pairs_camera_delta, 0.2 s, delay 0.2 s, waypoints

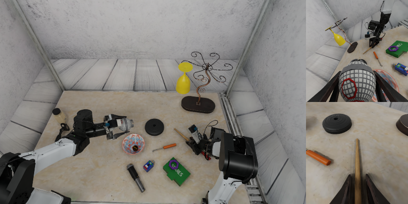R 207 218 981, -52 -3 85, 74 -51 43, 34. L -131 106 818, 91 -13 40, 23 95 -21, 64. Camera 895, -1 -66 -75

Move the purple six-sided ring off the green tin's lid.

R: position x=-4 y=-29 z=-58 rotation rx=-0.5 ry=+0.2 rz=-0.2 grip=+13 | L: position x=+0 y=+0 z=+1 rotation rx=+0.0 ry=-0.1 rz=-0.1 grip=-11
